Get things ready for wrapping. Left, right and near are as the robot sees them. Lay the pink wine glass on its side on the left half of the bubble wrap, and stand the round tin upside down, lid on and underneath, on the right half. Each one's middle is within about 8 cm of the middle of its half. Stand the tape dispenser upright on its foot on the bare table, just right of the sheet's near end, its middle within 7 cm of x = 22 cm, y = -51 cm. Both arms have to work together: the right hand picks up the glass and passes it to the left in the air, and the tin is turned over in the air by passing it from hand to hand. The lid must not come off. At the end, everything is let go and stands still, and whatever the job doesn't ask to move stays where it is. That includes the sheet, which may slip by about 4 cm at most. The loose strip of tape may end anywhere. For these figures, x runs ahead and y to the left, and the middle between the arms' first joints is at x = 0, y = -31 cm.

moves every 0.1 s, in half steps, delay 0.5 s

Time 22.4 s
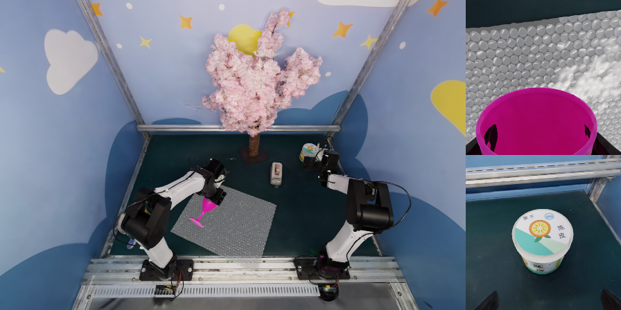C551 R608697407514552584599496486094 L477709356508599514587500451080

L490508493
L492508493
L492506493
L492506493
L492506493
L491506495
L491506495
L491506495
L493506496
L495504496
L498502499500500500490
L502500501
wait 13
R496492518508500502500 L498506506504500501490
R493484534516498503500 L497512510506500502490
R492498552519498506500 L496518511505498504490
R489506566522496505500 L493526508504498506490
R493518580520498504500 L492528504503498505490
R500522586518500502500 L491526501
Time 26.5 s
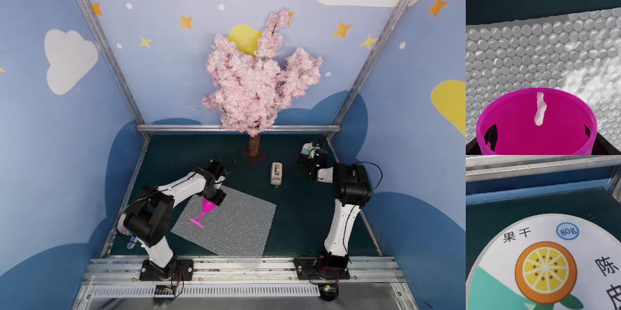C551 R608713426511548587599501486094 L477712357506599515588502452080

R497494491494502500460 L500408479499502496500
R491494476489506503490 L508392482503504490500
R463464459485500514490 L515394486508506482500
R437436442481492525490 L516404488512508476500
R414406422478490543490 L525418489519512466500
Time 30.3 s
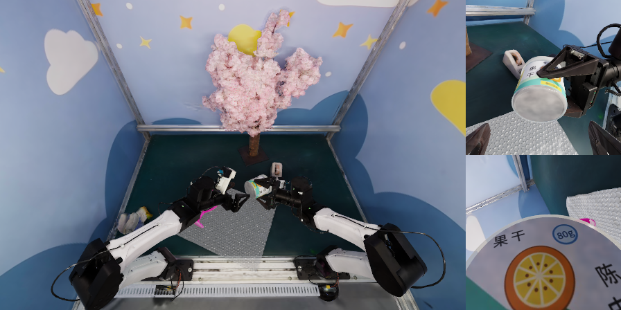C551 R524678353413526543506590458079 L509670347580536547559466427094

R498482506508500502490 L503478497510504495500
R496484505506500502490 L504478495510504495500
R496484505506500502490 L504478495508504494500
R498484506506500502490 L503478497508504494500
R498486506506500502490 L503478497508504494500
R498486506506500502490 L503478497508504494500
R499486504506500502490 L503478497508504494500
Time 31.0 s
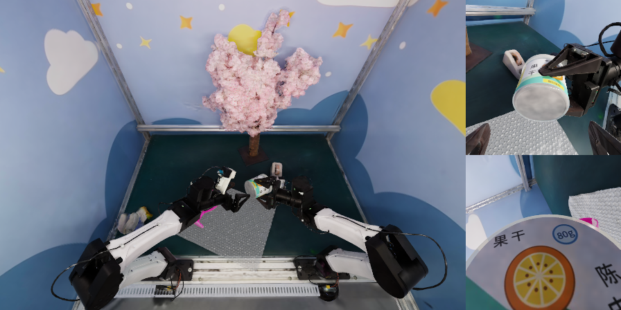C551 R524677353413524543505591459079 L509670347580536547559466426094

R498486506506500502490 L503478497508504494500
R497486503506500502490 L503478497508504494500
R497486503506500502490 L503480497508504494500
R499486504 L503478497510504495500
R498486506 L504478495510504495500
R499494502502500501490 L509474505514500490500
R500500500500500500490 L514468515518498483500
L526470525522496478500
L534478532521494473500
L545488536519494473500
L549490537519492473500
L556484535519494475500
L559478532518494476500
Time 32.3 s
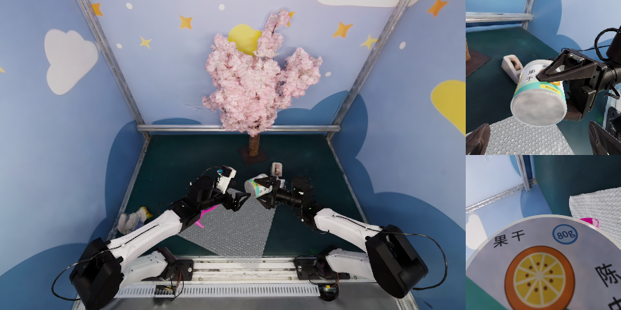C551 R524677353413524543505591459079 L510668348582532548557466425094

L549480524517496480500
L540478519516496484500
L523476514514498488500
L512480508511498491500
L505480504508500494460
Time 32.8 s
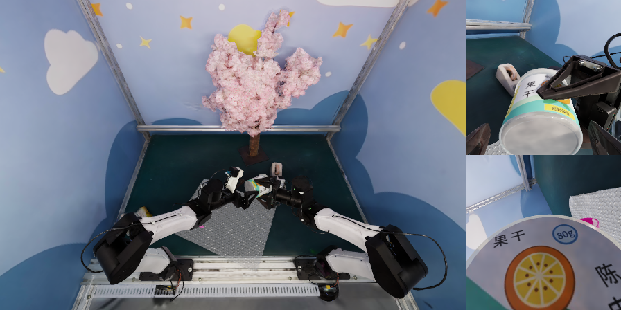C551 R524677353413524543505591459079 L520675354583524550555464425094

L503484499506502496460
L501486503505500497460
L501486503505500497460
R500500500500500500517 L501486503505500497460
R501500498500500500517 L501486503505500497490
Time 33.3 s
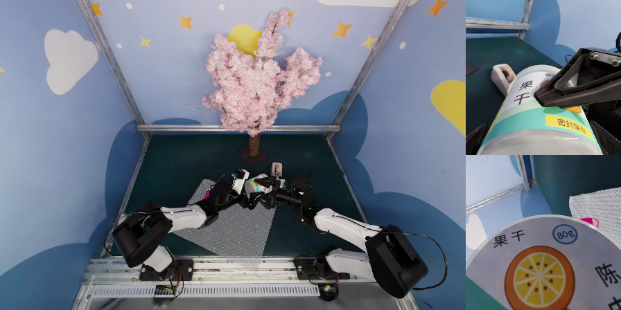C551 R524677353413524543505591459079 L525679355584521550555464424087

R511512487495496496515 L501488503
R522528471490492493500 L503482503508500496490
R544534462487492487500 L501488503504498501490
R566538458486496485500 L499498504502498507490
R589536485496512467500 L487516494493496523490
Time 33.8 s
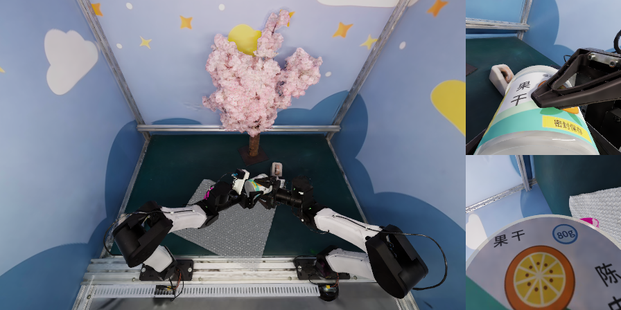C551 R524676353413524543505591459087 L525679355584522550555464424079

R600534509503524453500 L480522483487496534490
R600550535506528428500 L466518462480498548490
R600564553506528411500 L458504447476498555490
R588578560503522400500 L455492439472498560490
R580590559498516394500 L450498433469498564490
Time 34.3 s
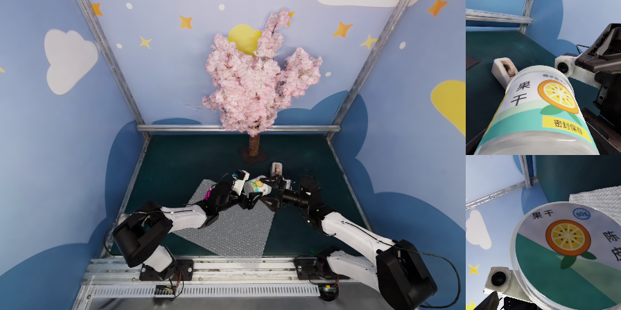C551 R531673350413524543507592462095 L524683355582527550557464426079

R572592557495510391500 L449514431465496569490
R573586555493506391500 L447526430462496572490
R567580553490498389500 L452530434462496572490
R566576551487494391500 L455536439461494574490
R561576547483490391500 L457540444461494574490
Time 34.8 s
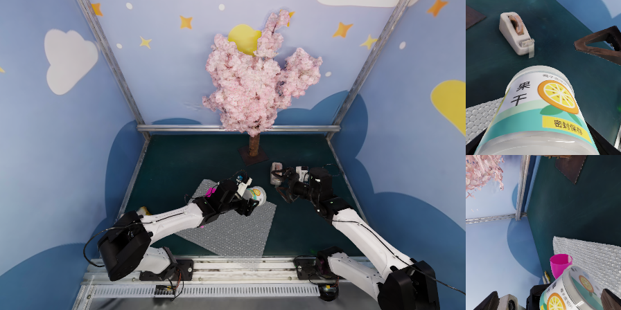C551 R546672361435546561537589473095 L519687346568560542567470433079

R556576541478486392500 L458540447462496572490
R550574535475486402500 L472544451462498565490
R545570531475486410500 L480550451460498559490
R537560514477490429500 L487550462466498548490
R530552504477492446500 L491548470474498536490
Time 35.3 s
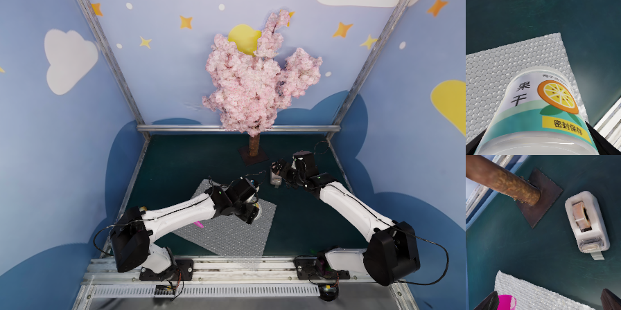C551 R554680376472572564581554475095 L515690333537590523576485437079

R525542489483498469500 L492536485487500521490
R520538483485502487500 L494526498497500510490
R518536478486504491500 L500504506502500501490
R518534478486504491500 L505492510505502497490
R514536477486502491500 L500492506
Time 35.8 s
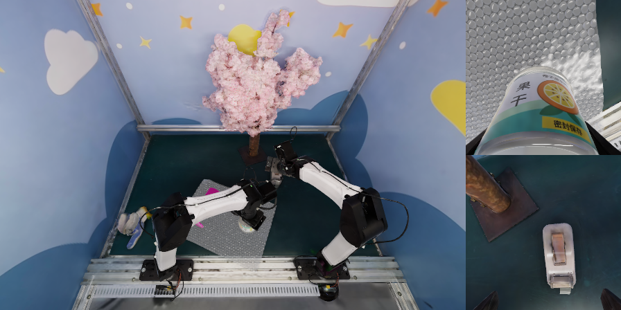C551 R556688388503581558598509482095 L516701327502600501579499439079

R516536478486504491500 L499492504
R516536478486502491500 L497492501
R516536478486504491500 L497492501
R516536478486504491500 L496492501
R516536478486502491500 L496492501
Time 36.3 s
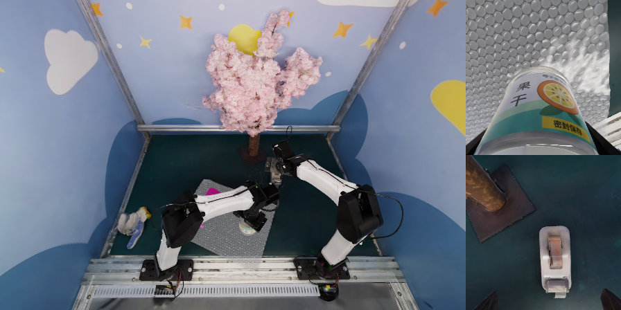C551 R556689389506582558599504484095 L517705327499600499579500439079

R516536478486504491500 L496492501
R516536478486502491500 L496492501
R514536477486502491500 L496492501
R516536478486504491500 L496492501
R516536478486502491500 L496492501
R516536478486504491500 L497492501
R516536478486504491500 L499494502
R514536477486502491500 L499496502
R516536478486504491500
R516536478486504491500
R516536478486504491500
R516536478486504491500
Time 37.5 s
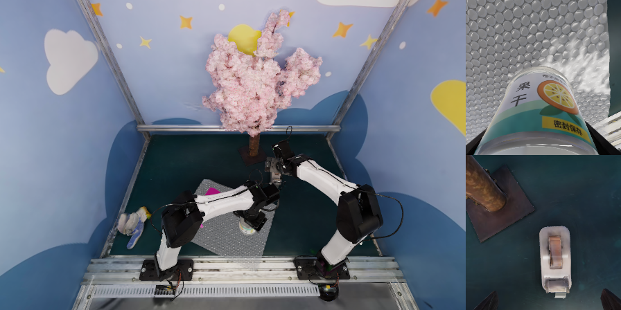C551 R556689389506581558599504484095 L517704327498600499579501438079

R500500500500500500500 L500500500
hold
hold
hold
hold
hold
R500500500
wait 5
R506518487490496497500 L503506499
R513536473483492494500 L507512498499500496490
R512552483485490495500 L506520496497500495490
R511564493489492496500 L503526490495500496490
R514584509490494497500 L499526489494500498490
R512594523494496498500 L499522491
R510598533 L496516494496500501490
